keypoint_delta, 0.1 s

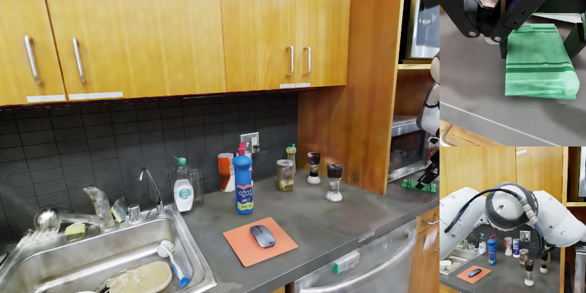R 849 424 878, -30 89 34, 72 -3 70, 62. Camera 441, -2 21 98, 100 8 0

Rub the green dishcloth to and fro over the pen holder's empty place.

R497503498529501517471506460
